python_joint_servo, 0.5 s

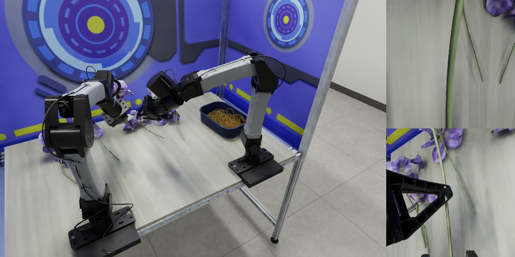R joints 67 87 70 -24 26 71, 235 57 234, 67 46 -58, -1 -78 -63, 27. L joints -27 84 70 -45 14 -37, 307 105 183, 32 -45 -83, 2 -88 48, 2. Camera -581 316 765, 70 -41 -58, -51 -86 0
right.servo_j([1.171, 1.512, 1.224, -0.413, 0.458, 1.233])
right.gripper.move(0.027)
left.servo_j([-0.474, 1.474, 1.219, -0.785, 0.251, -0.643])
left.gripper.move(0.002)

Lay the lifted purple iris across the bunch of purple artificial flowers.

left.servo_j([-0.490, 1.476, 1.256, -0.766, 0.235, -0.674])
left.gripper.move(0.000)
